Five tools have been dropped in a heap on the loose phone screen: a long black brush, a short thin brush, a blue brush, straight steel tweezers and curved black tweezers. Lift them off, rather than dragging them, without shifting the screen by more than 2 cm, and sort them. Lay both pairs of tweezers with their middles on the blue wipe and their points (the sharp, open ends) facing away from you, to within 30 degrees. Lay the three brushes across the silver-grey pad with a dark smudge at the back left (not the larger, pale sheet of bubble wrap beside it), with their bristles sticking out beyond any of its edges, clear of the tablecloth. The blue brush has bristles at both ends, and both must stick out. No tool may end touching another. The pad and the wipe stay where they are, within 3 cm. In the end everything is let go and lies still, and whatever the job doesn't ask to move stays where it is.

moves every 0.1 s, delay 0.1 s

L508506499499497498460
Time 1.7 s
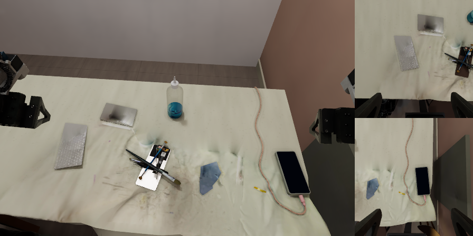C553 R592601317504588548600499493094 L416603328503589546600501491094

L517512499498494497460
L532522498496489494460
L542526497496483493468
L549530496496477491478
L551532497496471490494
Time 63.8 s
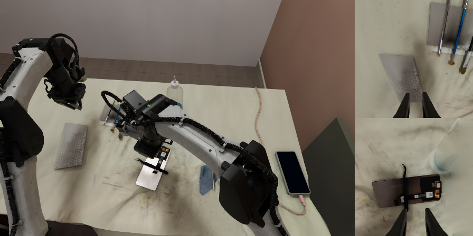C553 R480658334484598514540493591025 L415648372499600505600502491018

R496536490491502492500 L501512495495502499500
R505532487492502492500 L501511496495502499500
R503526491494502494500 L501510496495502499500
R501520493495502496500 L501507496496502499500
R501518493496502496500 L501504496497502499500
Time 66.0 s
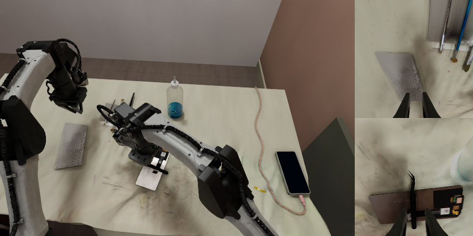C553 R478670332493600505542498591025 L416652370499600499599501489018

hold
hold
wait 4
R502510499498500498500
R503520497497500497500
R504524497496500496500
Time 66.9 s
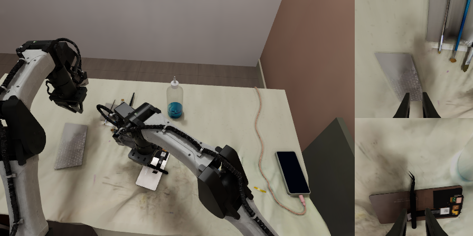C553 R478670332493600505542498591025 L416651370500600500599500489018

R505525496496500496500
R504519496497500497500
R503512497498500498500
R502508498
R502507498
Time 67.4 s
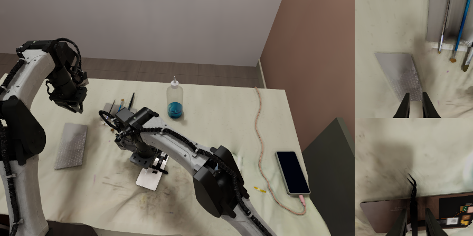C553 R479676331496600502542500591025 L416651370500600500599500489018

R502507498
R502507498
R502507498
R502507498
R502507498
R502507498
R502507498
R502507498
R502507498
R502507498
R502507498
R502508498
R502509498
R502509499
R502509498
R501507499
R500504499
R500503499
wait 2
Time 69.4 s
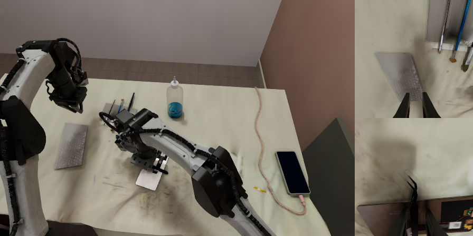C553 R479678331497600501541500591025 L416651370500600500599500489018

hold
hold
hold
hold
hold
hold
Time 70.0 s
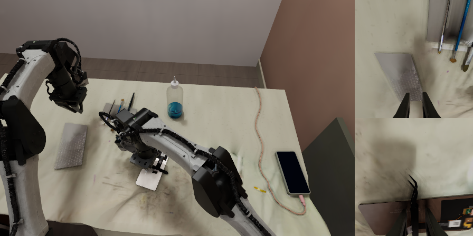C553 R479677331497600501541500591025 L416651370500600500599500489018

R500501500500500500474
R499501501500500500474
R499501501500500500490
R499501500500500500490
R500501500500500500490
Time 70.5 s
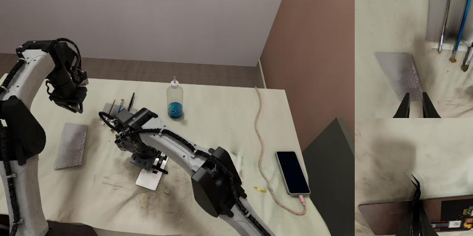C553 R478677331497600501542500591010 L416651370500600500599500489018

hold
R499491501502500502490
R498482502503500503490
R500463504506503507490
R502444505509506510490
R518442504509518511490
R529444508510529513490
R539459508508538512490
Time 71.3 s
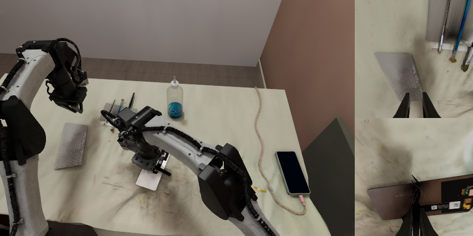C553 R483671327497600501549500587010 L416651370500600500599500489018

R545474512507543511490
R546484512506545510490
R545488508506545509490
R544485507507544509490
R544482507507544509490
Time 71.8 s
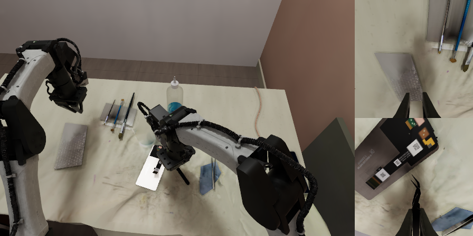C553 R505668325497600502585501552010 L416651370500600500599500489018

R546484508507544508490
R547488507507544507490
R539501503504536504490
R531512500501528502490
R517516501500518501490
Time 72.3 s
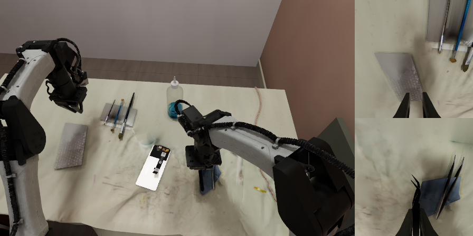C553 R524669324498600501600502504010 L416651370500600500599500489018

R509517502500510500490
R504516502500505499490
R504518501499503499490
R504513501
R503507502
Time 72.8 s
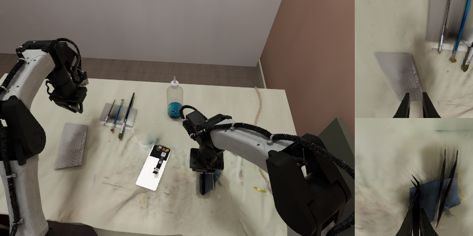C553 R527675323500600498600500493010 L416651370500600500599500489018

R503503502
R503503502
R503503502
R504503502
R504503502
R503503502
R503503501
R504503501
R504503502
R504503502
R504503501
R502494503504501502515
R502485505506501503515
R501466506511501506513
